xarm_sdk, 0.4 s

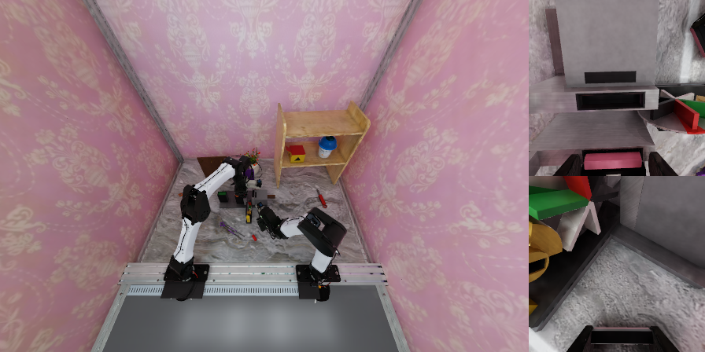R 277 -41 14, 57 40 -72, 56 -83 -1, 43. L 395 58 101, -2 -16 -99, -100 -1 2, 54. Camera -111 -54 898, 62 0 -79, 0 -100 0
right.set_servo_cartesian([276.6, -40.8, 13.7, -179.2, -43.7, 33.7])
right.set_gripper_position(396)
left.set_servo_cartesian([394.5, 57.5, 100.6, 178.8, -9.4, -89.0])
left.set_gripper_position(501)

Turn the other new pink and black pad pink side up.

right.set_servo_cartesian([276.6, -40.8, 13.7, -179.2, -43.6, 33.6])
right.set_gripper_position(353)
left.set_servo_cartesian([378.3, 58.6, 155.1, 177.4, -8.7, -77.6])
left.set_gripper_position(493)
